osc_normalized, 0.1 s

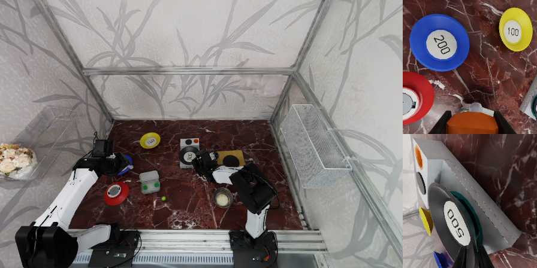R 374 -38 49, 61 43 -66, -55 -38 -75, 15. L 297 301 163, 49 -1 -87, 58 -74 34, 45. Camera -107 -85 905, 63 1 -78, 1 -100 -1

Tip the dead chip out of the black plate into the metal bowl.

[-0.003, 0.000, 0.000, 0.000, 0.000, 0.000, 0.71, 0.000, 0.000, 0.000, 0.000, 0.000, 0.000, 1.00]
